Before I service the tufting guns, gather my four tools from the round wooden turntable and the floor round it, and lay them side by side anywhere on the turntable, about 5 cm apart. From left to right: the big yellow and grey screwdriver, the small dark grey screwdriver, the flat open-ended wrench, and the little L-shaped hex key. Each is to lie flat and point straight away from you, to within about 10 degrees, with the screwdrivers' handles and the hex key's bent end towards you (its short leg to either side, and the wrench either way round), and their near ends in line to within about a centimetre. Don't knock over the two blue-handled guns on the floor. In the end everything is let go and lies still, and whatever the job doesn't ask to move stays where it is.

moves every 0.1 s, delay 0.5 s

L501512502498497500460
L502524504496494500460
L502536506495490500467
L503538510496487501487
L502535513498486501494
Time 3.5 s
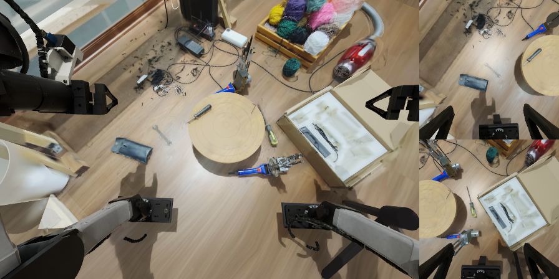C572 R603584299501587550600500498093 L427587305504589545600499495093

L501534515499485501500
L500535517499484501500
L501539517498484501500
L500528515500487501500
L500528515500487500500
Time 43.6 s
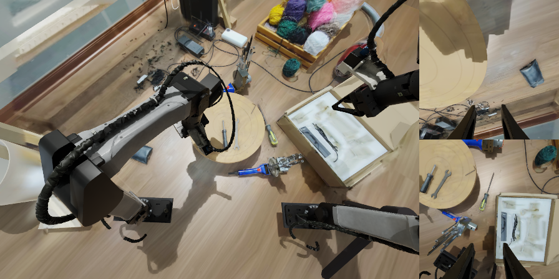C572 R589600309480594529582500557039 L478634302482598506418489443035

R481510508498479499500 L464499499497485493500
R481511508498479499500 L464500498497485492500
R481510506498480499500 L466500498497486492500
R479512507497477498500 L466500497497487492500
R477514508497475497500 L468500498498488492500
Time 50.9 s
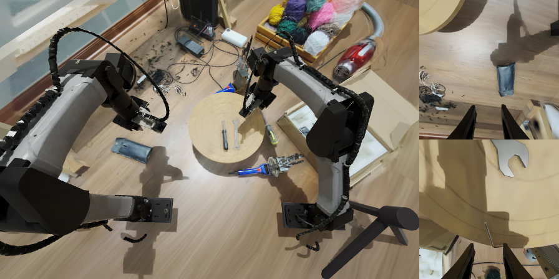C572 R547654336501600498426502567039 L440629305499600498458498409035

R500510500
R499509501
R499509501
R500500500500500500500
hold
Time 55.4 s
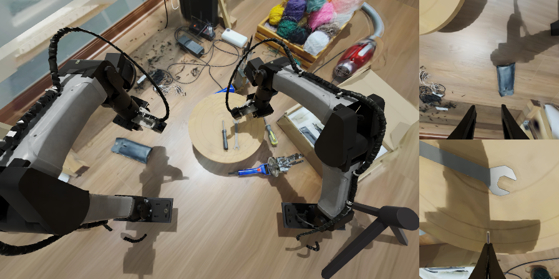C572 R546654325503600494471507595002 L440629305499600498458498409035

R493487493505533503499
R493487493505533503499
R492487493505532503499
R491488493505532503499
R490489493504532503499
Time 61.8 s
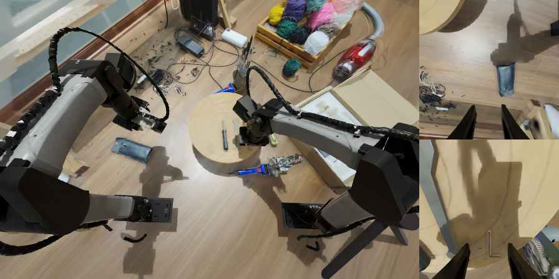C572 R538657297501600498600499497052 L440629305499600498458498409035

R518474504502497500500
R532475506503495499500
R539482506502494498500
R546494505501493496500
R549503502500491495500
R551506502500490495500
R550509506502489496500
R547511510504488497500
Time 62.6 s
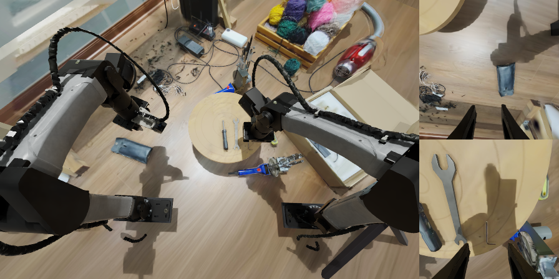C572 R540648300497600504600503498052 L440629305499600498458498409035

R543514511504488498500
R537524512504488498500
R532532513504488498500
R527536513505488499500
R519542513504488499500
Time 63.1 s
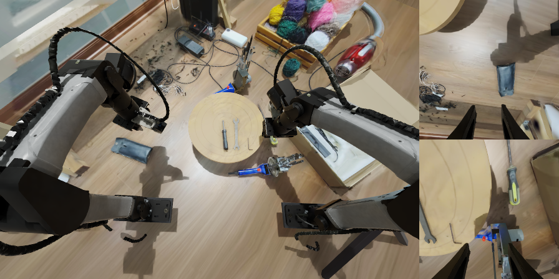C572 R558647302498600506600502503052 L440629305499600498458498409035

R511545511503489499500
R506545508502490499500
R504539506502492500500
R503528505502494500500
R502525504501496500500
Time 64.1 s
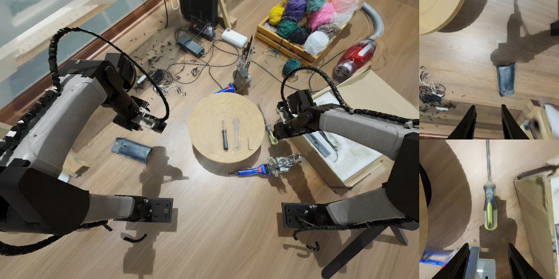C572 R574664310497599515598499521052 L440629305499600498458498409035

R502524493497498500500
R502522493497498500500
R502519492496499500500
R502517492496499500500
R503515491496499500500
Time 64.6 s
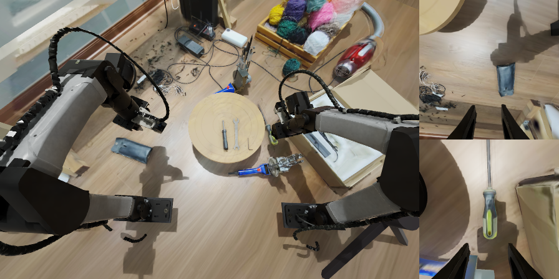C572 R574669312497598518597499523052 L440629305499600498458498409035

R503515491496499500500
R503515490496499500500
R503515490496499500500
R503515490495499500500
R503515490495499500500
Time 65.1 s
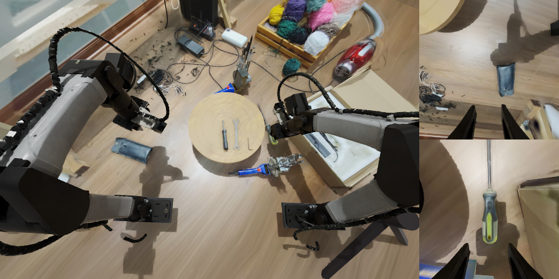C572 R574671313496598519597499523052 L440629305499600498458498409035

R503515490495499500500
R503515490495499499500
R503514490496499499500
R503514490496499499500
R503514490496499499500
R503514490496499499500
R504514490496499499500
R503513491496499499500
R502509494497500500500
R502505497
R502504498
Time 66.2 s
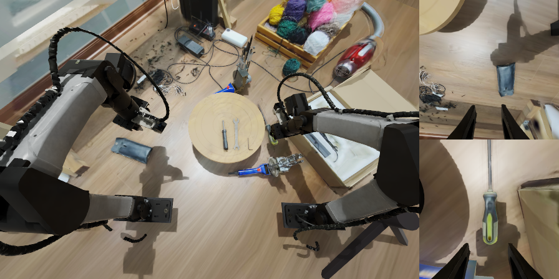C572 R574671313496598519597499524052 L440629305499600498458498409035

R502504497
R501504497
R501504497
R501504497
R501504497
R501504497
R501513501
R501521504
R500526505
R499523507
R498517510
R498513510
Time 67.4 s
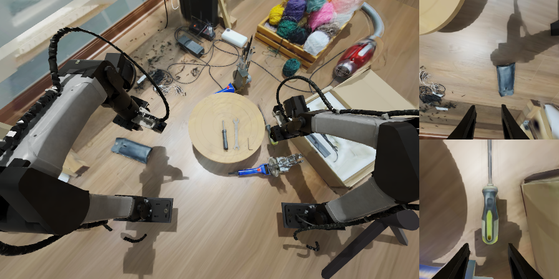C572 R575674311497599516597500524052 L440629305499600498458498409035

R498510509
R499505507
R499504507
R499505507
R499508506
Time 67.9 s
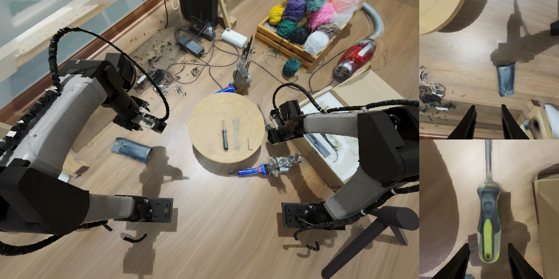C572 R575684311497599513597500524052 L440629305499600498458498409035

R498509505
R498506506
R498502507
R498499506
R498498506
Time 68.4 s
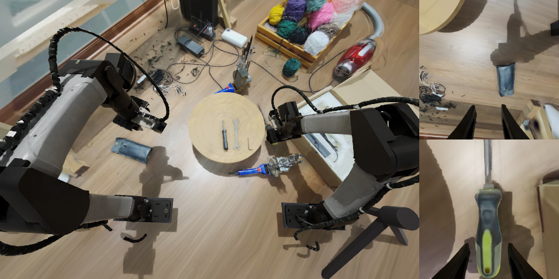C572 R575687312497599514597500524052 L440629305499600498458498409035

R498498505
R498498505
R498498505
R499498505
R498498505
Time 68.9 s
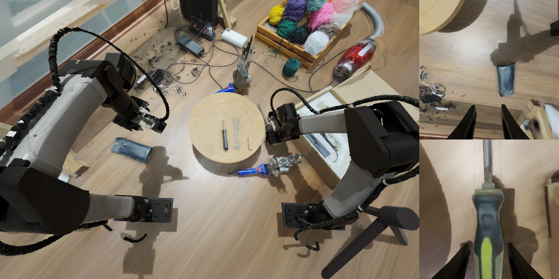C572 R575689312497599514597500524052 L440629305499600498458498409035

R498498505
R499498505
R499498505
R498498505
R498498505
R499498505
R498498505
R498498505
R498498505
R498498505
R499498505
R499498505
R499498505
R499499504
R499499504
R499499504
R499499504
R499499504501500500460
R499499504501499500460
R499499503501499500466
R499499502501499500469
R499499502500500500469
R499499502500500500469
R499486501
R500473500
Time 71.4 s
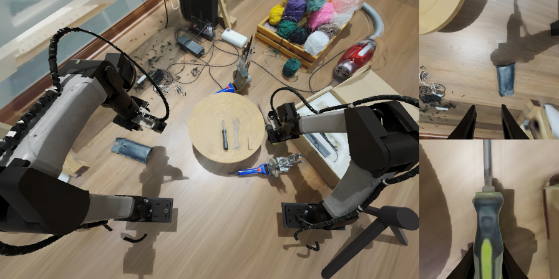C572 R575689313497599514597500524032 L440629305499600498458498409035

R500451498501502500490
R500431498502504500490
R495418499503505501490
R492417496502507500490
R483424487499507500490
R473431479497507499490
R466446477496507498490
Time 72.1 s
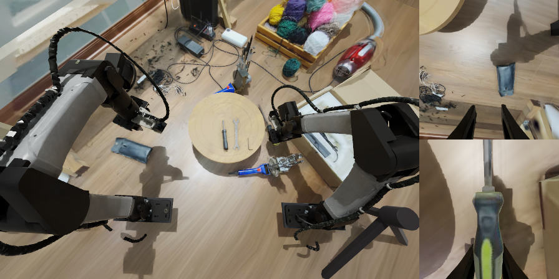C572 R575683311497599512597500524032 L440629305499600498458498409035

R465458479497507498490
R467467481498508498490
R480475486499508498490
R478478490501508498490
R473480493502508498490
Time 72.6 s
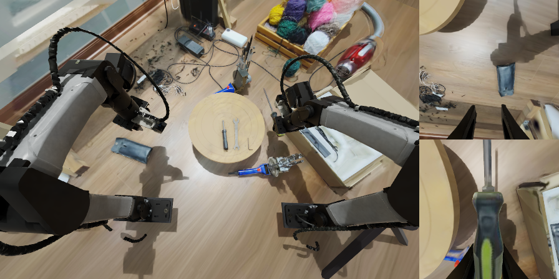C572 R568655312495598517598502519032 L440629305499600498458498409035

R463480493503507498490
R471485495503506498490
R472492495501507498490
R472496495501508497490
R464496495501508497490
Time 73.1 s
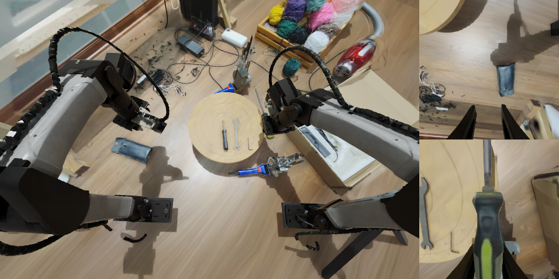C572 R554647307497599513599502515032 L440629305499600498458498409035

R470494496502506498490
R471494496502507498490
R471494496502508497490
R463495496502507497490
R471496495502505497490
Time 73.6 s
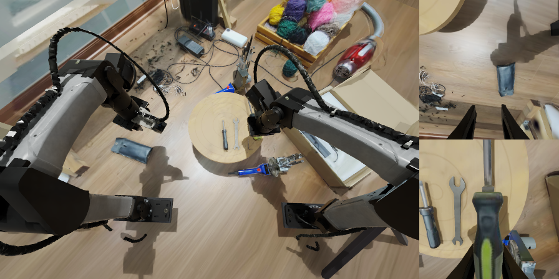C572 R540644304497599514599501511032 L440629305499600498458498409035

R473497495502506497490
R473498496502507497490
R464499497503507497490
R472499496503505497490
R475503495503506497490
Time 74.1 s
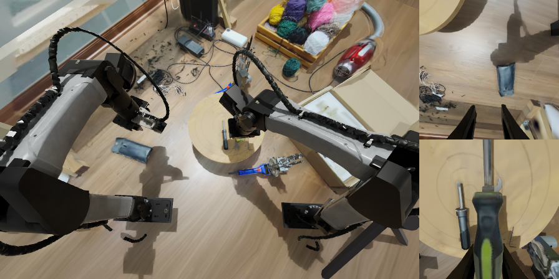C572 R524644303497599514600502508032 L440629305499600498458498409035

R479505497502506497490
R477506500503506497490
R478506499503505497490
R486503498503504497490
R493503500503504497490
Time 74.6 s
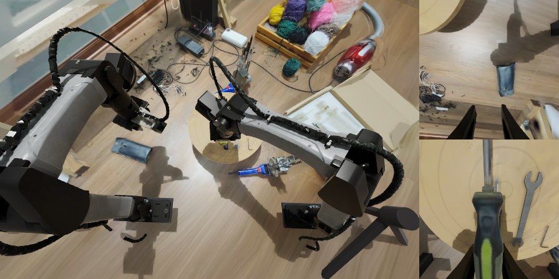C572 R509646301498599513600502504032 L440629305499600498458498409035

R499504502503504497490
R500506503503503497490
R499506504504502497490
R498506504504502498490
R497505505504501498490
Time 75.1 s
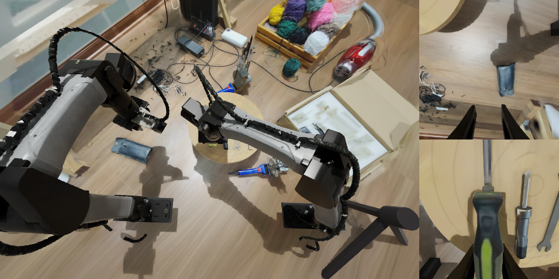C572 R500650300499599513600501500032 L440629305499600498458498409035

R497505504504501499490
R497505504504501499490
R498502504504501499490
R500500503504501498490
R501500501504501497490
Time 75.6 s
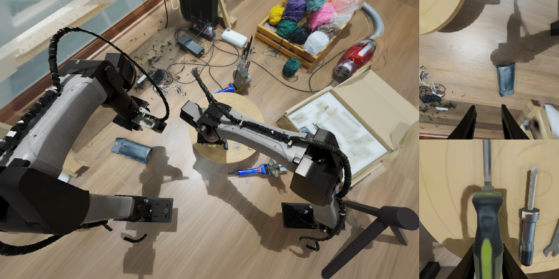C572 R500654300501599512600500498032 L440629305499600498458498409035

R501500501503501497490
R501500501503501498490
R501500501503501498490
R501498501504501498490
R501498501503501498490
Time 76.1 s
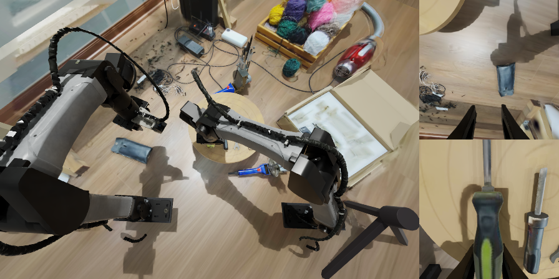C572 R499655301500599513600501497032 L440629305499600498458498409035

R502498501503501498490
R502499501503501497490
R502498501503501497537
R502498501503501497537
R502498501503501498531
R502498501503501498500
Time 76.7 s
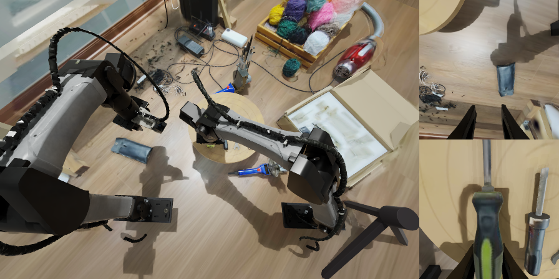C572 R499656301500599513600501497032 L440629305499600498458498409035

R502498501503501498500
R502498500503501497500
R502498500503501497500
R501486498503500498500
R501473495
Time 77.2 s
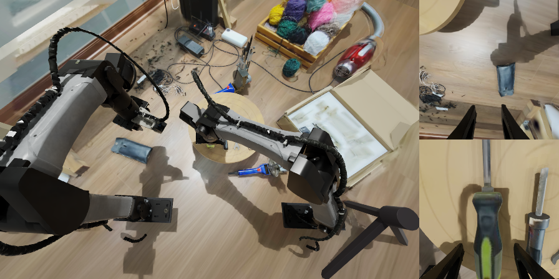C572 R499656301500599513600501497067 L440629305499600498458498409035

R518462495501500498500
R535453497500500499500
R549456499
R555462501499500499500
R554473503
R538485499
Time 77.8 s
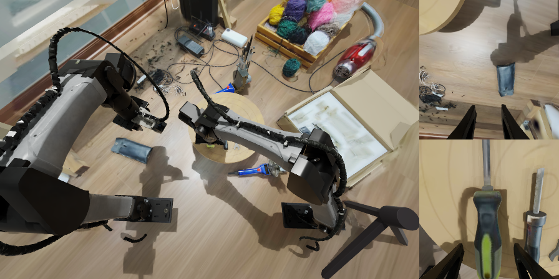C572 R499654300501599514600499497067 L440629305499600498458498409035

R536489497497497499500
R538487499498498501500
R544484499498498501500
R535482502
R533483503500498502500
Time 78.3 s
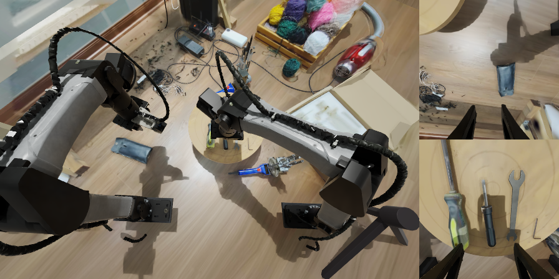C572 R515643302502599513600499494067 L440629305499600498458498409035

R536486501499497502500
R543488498498497501500
R535487500499497501500
R534486500499497502500
R536487498499496501500
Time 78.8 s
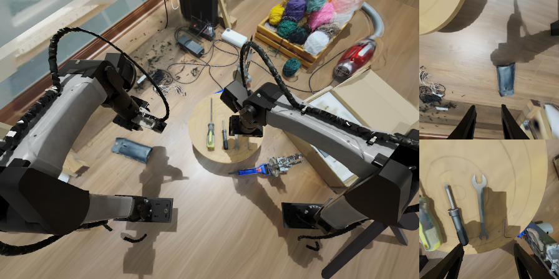C572 R530640303503599510600498493067 L440629305499600498458498409035

R543489496497496501500
R535489497498497501500
R535488496498497500500
R537489495498496500500
R543489494497496500500
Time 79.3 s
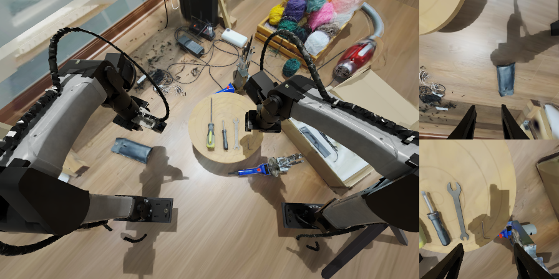C572 R543638305502600508600499494067 L440629305499600498458498409035

R536489494498497500500
R536489494498497500500
R536489493497496501500
R542489493496496501500
R535490493497497500500
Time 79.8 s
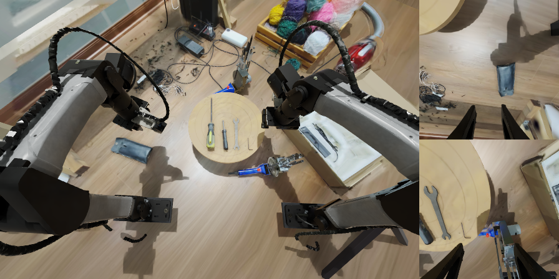C572 R557636307501600505600499494067 L440629305499600498458498409035

R533489493498496500500
R530487494498495501500
R531486496499496501500
R530485497499497501500
R518486497500496501500
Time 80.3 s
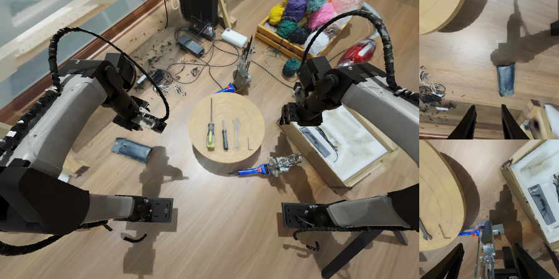C572 R574635308501600502600499493067 L440629305499600498458498409035

R513487497500496501500
R511489497500497501500
R511490497
R512491497
R510491497
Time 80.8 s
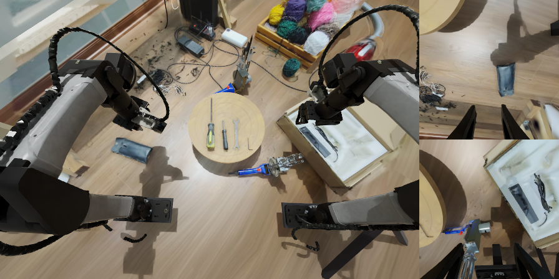C572 R587633308501600499600499493068 L440629305499600498458498409035

R508491498499498501500
R508491498
R508492498
R505496496
R502497496
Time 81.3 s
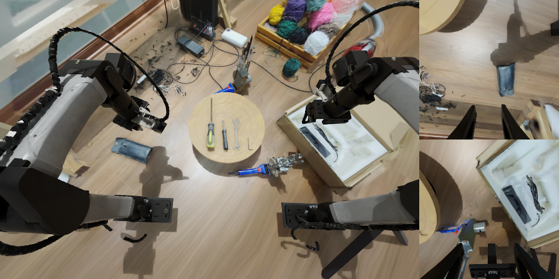C572 R592632308501600499600499495068 L440629305499600498458498409035

R500497496
R500497496
R500497496
R500497497
R500497497
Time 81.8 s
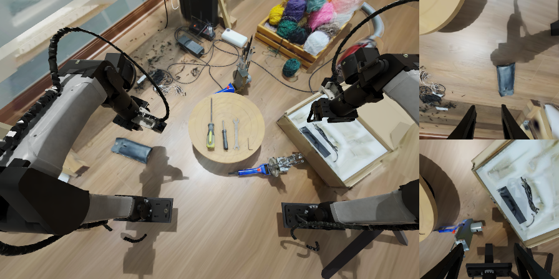C572 R595630309501600500600499496068 L440629305499600498458498409035

R500497497
R500497497
R500497497
R500498497
R499499498
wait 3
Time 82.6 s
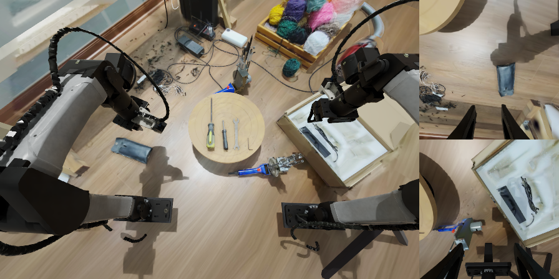C572 R595630309501600500600499497068 L440629305499600498458498409035

hold
hold
hold
hold
hold
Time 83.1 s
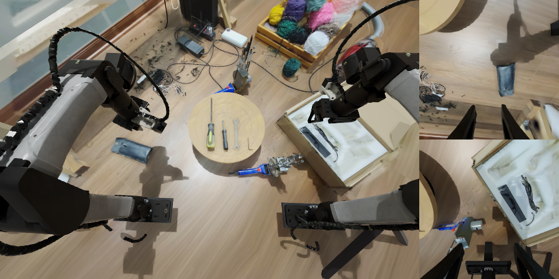C572 R595630308501600499600499497068 L440629305499600498458498409035

hold
hold
hold
hold
hold
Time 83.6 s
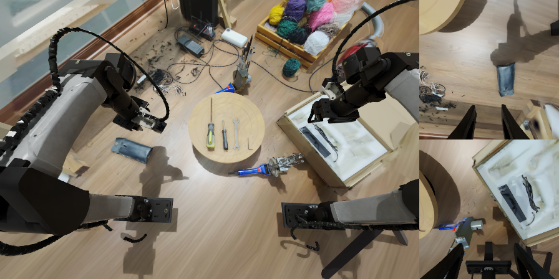C572 R595630308500600499600500497068 L440629305499600498458498409035

hold
hold
hold
hold
hold
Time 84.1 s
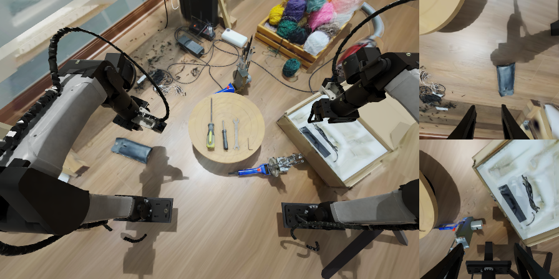C572 R595630308500600499600500497068 L440629305499600498458498409035

done
